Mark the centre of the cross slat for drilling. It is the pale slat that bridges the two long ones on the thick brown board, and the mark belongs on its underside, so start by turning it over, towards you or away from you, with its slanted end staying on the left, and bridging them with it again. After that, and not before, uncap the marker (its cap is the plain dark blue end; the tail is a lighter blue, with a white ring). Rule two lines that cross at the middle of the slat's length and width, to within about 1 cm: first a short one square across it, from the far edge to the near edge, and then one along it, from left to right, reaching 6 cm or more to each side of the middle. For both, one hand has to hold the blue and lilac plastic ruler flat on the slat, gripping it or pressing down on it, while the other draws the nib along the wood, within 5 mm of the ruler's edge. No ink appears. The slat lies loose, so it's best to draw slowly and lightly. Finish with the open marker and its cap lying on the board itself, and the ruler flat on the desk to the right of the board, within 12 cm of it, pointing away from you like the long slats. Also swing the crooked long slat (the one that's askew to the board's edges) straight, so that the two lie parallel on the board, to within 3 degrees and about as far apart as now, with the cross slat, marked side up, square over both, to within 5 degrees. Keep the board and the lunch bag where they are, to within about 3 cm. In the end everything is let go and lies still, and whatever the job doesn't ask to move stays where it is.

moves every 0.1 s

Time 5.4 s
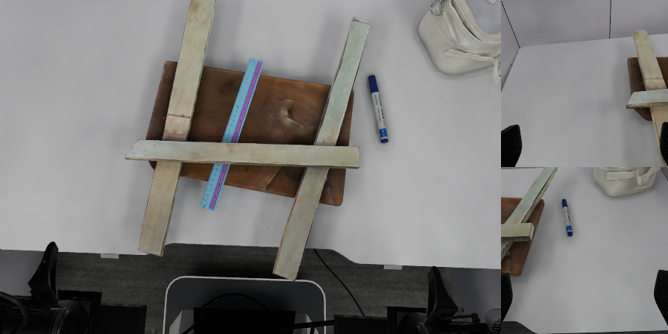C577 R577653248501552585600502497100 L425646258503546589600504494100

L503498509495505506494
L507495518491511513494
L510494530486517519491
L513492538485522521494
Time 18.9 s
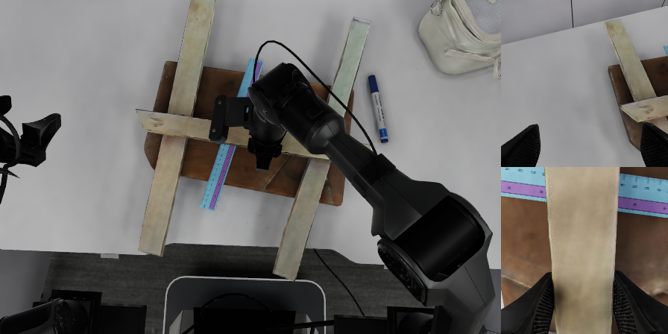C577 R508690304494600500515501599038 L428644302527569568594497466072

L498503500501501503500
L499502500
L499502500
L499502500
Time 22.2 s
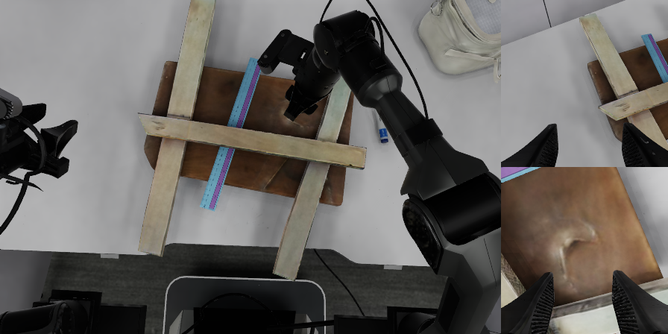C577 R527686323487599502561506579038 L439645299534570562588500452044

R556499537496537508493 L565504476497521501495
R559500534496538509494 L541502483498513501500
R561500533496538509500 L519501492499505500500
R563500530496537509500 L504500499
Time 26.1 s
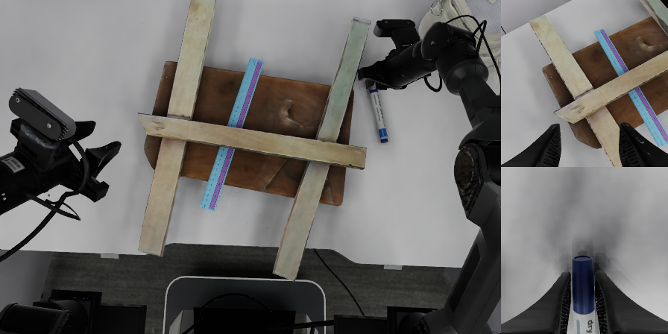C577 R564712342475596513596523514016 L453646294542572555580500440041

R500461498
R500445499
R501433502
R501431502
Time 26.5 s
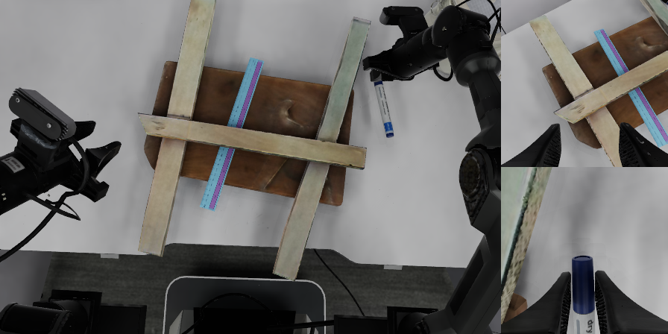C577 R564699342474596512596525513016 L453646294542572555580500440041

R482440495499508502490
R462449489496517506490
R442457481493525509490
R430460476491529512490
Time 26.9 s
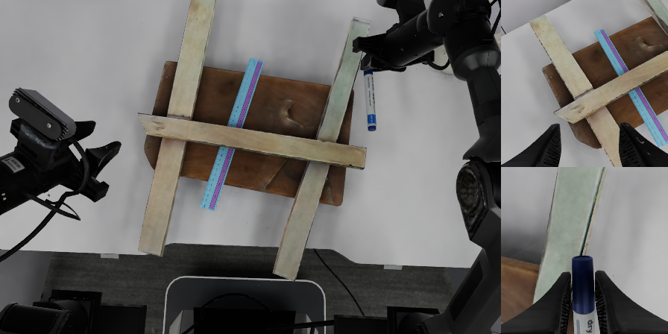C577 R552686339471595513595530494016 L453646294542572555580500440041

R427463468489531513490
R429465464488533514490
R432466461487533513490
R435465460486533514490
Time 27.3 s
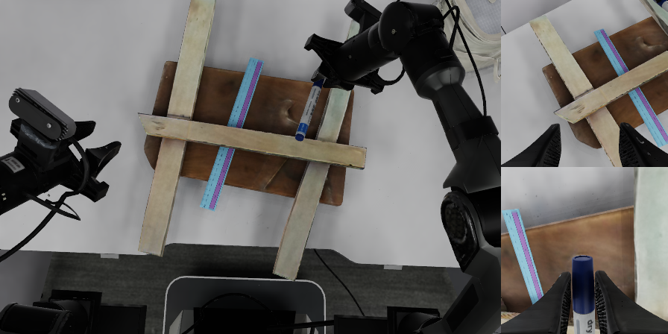C577 R529678328463593510582537457016 L453646294542572555580500440041

R438466457485532513490 L515499499501507502500
R441466454483532513490 L530499497501514503500
R445467450482531513490 L551498493502523505500
R449468447481531512490 L565497490503529506500
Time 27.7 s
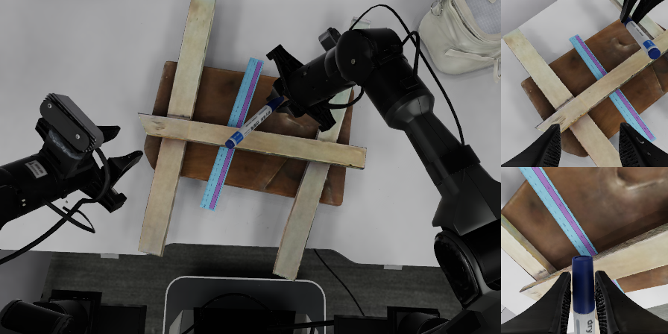C577 R510671314456589507557534425016 L464645290549572548567504426041

R462473458485524510490 L555497491503524505500
R474478470489517507490 L539499493503517504500
R486484485495509504490 L519499498502508502500
R495487494498505503490 L509499501501503501500
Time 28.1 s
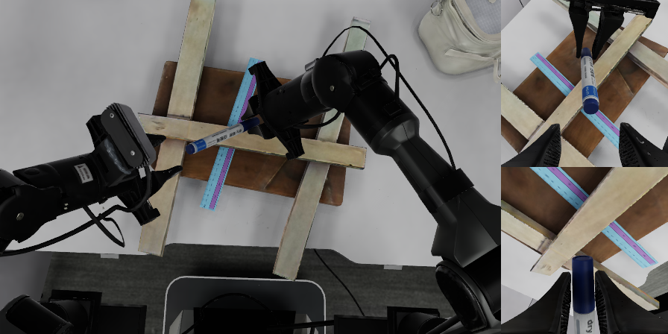C577 R501668305452587504541527413016 L476646287555574540551508415041

R498488498 L503500504
R499489498 L502500504
R499489498 L502500504
R500489498 L502499504
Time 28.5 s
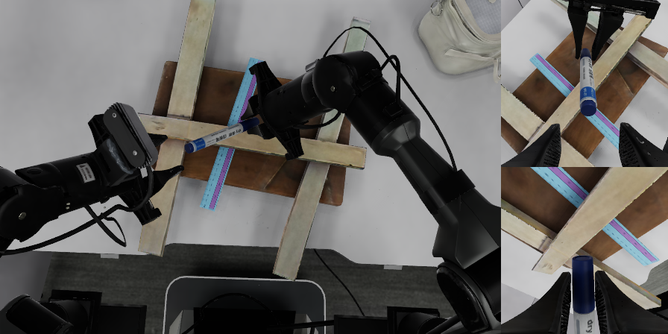C577 R501667305451587505539527412016 L476646287554574540551509414041

R499490499 L501499503
R499494499 L501499502
R499497499
R499498499
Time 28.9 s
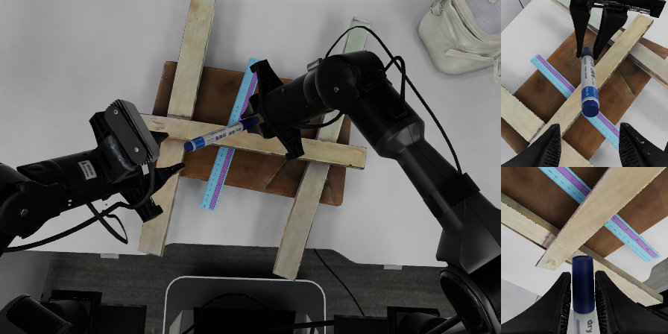C577 R501665305450586506538528412016 L476646288554574540551509415041

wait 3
L508507505
L516514511
L523520517500499500494
L526524520501499501494
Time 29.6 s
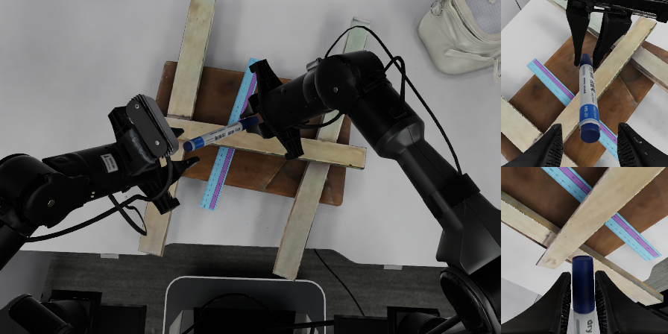C577 R501665305450586506538528412016 L482650291554574540551509414037

L527525520
L526524520
L517515513
L508506508
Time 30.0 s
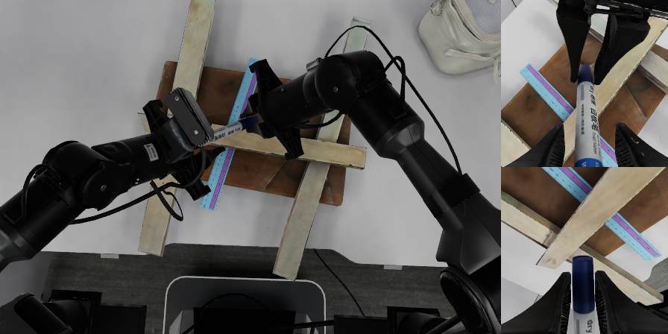C577 R501665305450586506538528412016 L489657296553575540551509415036

L502500503
L501498501
L500499500500500499465
L500499500500500500465
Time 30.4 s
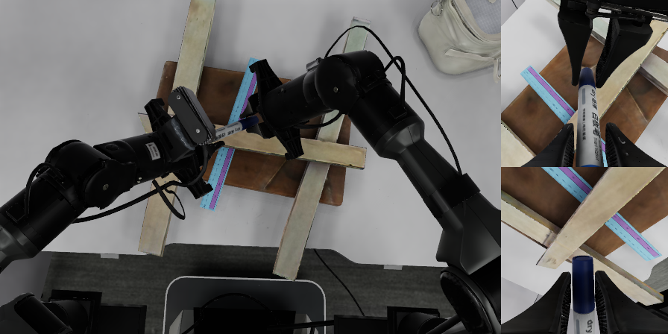C577 R501665305450586506538528412016 L490657297553574541551510415022

L500499500500500500479
L500499500500500500486
L500499500500500500486
L500500500500500500486
R506505504 L494494495
R512509509 L488489490
R518515513 L480484485
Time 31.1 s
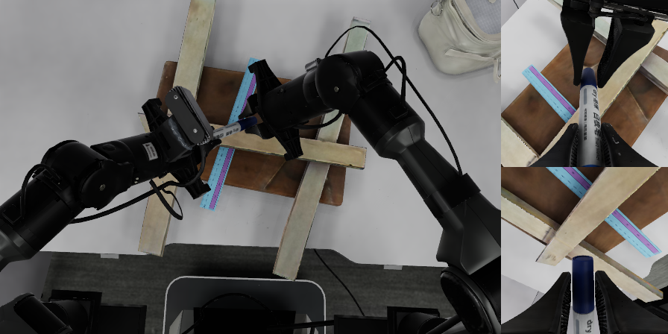C577 R500664304448585505538529412016 L489656296553574541552510415015

R526521518 L475479480
R531527521502499495490 L474483484500501502490
R537533525504499491490 L474487490500502503490
R535538523508490484490 L462501510500507512490
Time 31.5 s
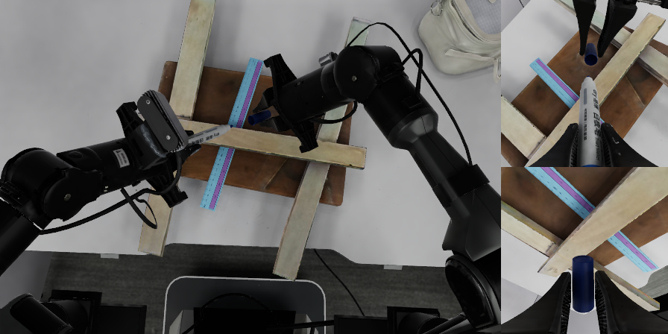C577 R507668309449586505541529414016 L481651294552575541551511415015

R523534515512481482490 L452511529500511518490
R519532513514474479490 L442516535498515520490
R519531513514471477490 L438521534496518520490
R520528514513470477490 L434520527495520516490
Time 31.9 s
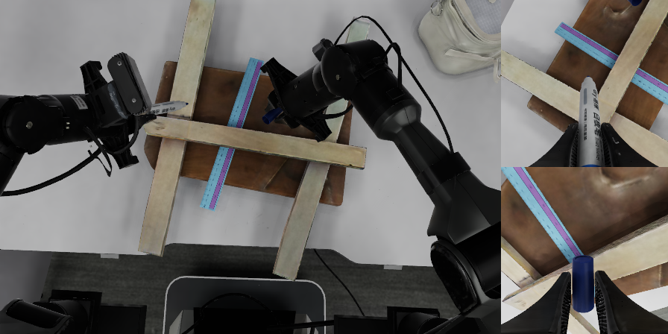C577 R512676313466594507567530432016 L462656307540585535535521409015

R521527514512469476490 L432518522495521513490
R522525515511469476490 L444513513495518508490
R521523517511469475490 L458510506496515504490
R521520518510470475490 L479506499497510501490
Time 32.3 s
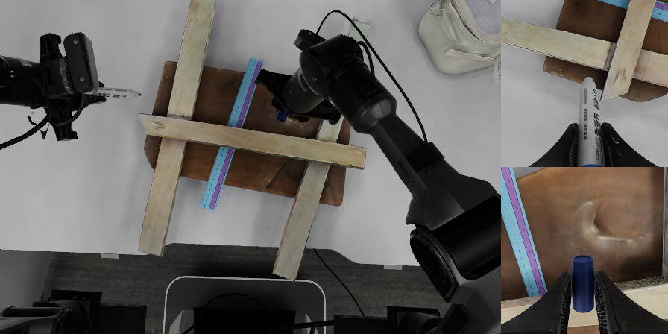C577 R518683317486598511591517462016 L444659315536589527517521404015

R520518519509470475490 L493503496497506499490
R516521514506479482490 L500502494497503499490
R511525509503487489490 L501501495498502499490
R507528505501494494490 L501501495
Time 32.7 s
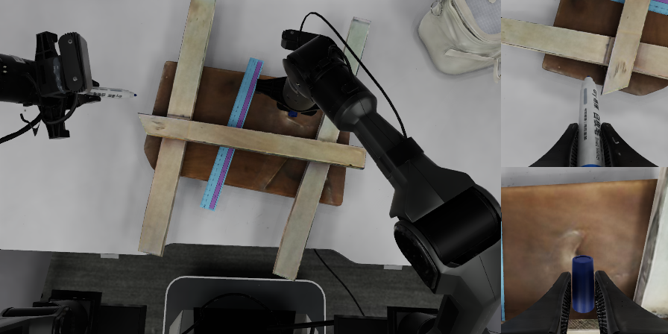C577 R521687320500599515598503482016 L443660315537590525514521403015

R505531503500497497490 L501501495
R504531502500498497490 L501501496
R504531502 L501501497
R504523502 L500501498
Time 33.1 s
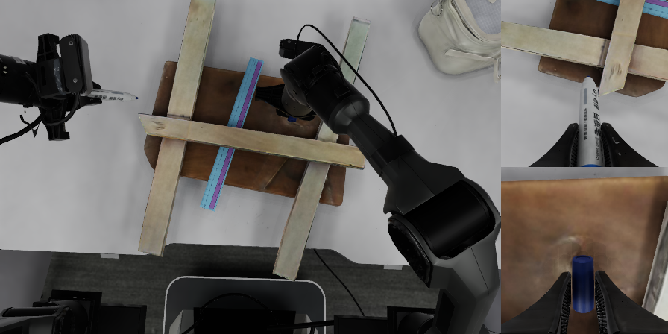C577 R522695321500599514599502484016 L443660314538590523513520403015

R504516502
R504510502
R504509501
R503507501500499498517
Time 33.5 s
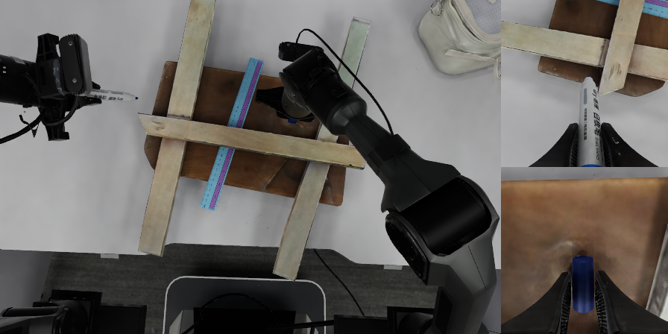C577 R522697321501599515599501485017 L443660314538590523513520403015

R502505500500500499517
R502503500500500500514
hold
hold
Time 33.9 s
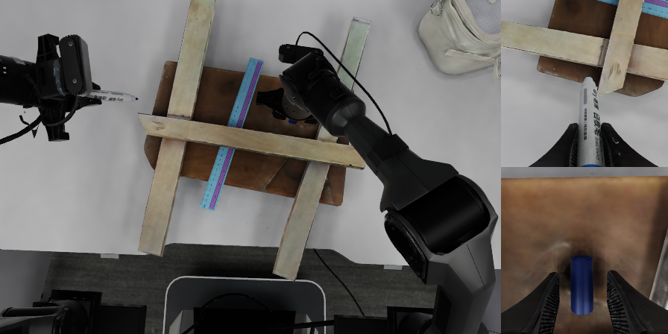C577 R522698321502599515599500485032 L443660313538590523513519403015

hold
hold
R500485500
R500471500
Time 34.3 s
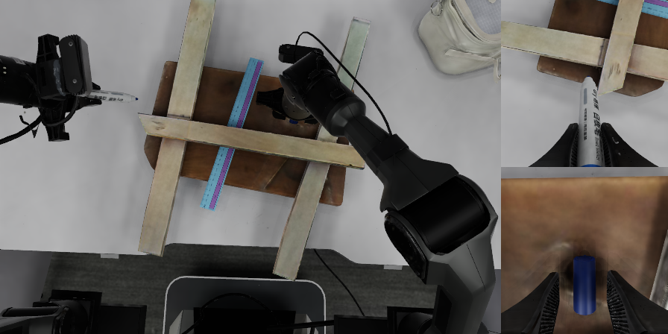C577 R522698321502599515599500485032 L443660313538590523513519403015

R489459493499501501500
R479452485498502502500
R461459468497503504507
R447469454495504505507
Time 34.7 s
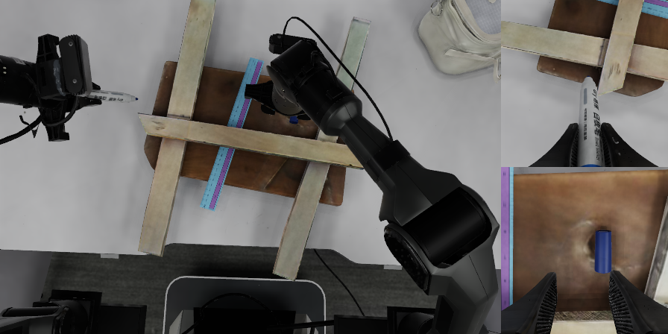C577 R515686317501599514599501483037 L443660313538590523513519403015

R441482444494505505507
R441491440494506505500
R446503437493507504500
R451511436492507502500
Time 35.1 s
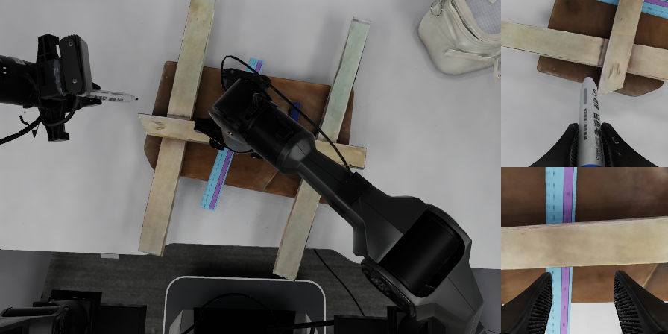C577 R495684299497600509597505478042 L443660313538590523513519403015

R459521439491507499500
R466528443490506497500
R481522462492504497500
R492511479495503498500
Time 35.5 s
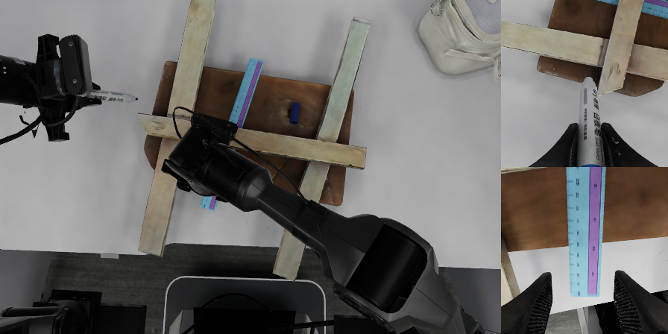C577 R484691283499600502596502473042 L443660313538590523513519403015

R499502492
R501500497
R501500497
R501500497
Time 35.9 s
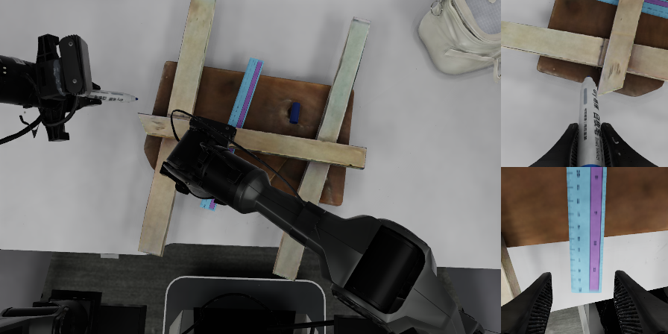C577 R484691283499600501596501472042 L443660313538590523513519403015

R501500497
R501500498
hold
hold
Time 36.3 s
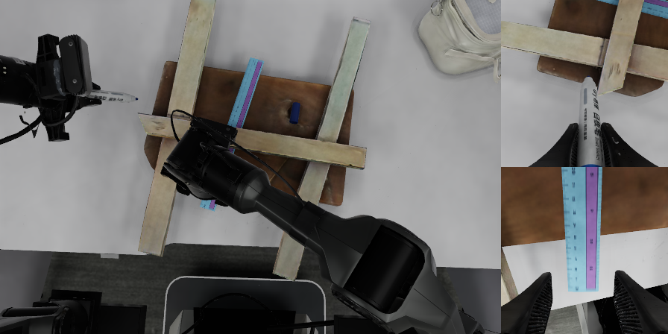C577 R484692282500600500596500472042 L443660313538590523513519403015

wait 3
R499506500
R500514499
R500523499
R500530499
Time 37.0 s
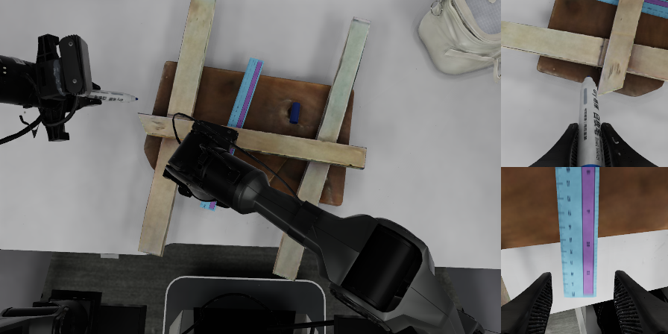C577 R485695282501600500596499472042 L443660313538590523513519403015

R499523500
R499513501
R499505501
R499502501
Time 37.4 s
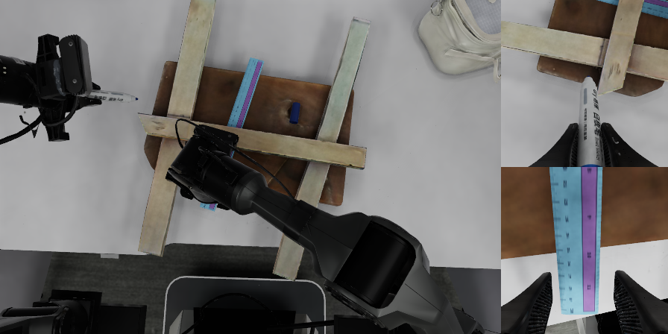C577 R485699282501600500596499472042 L443660313538590523513519403015

R499502500
hold
hold
hold
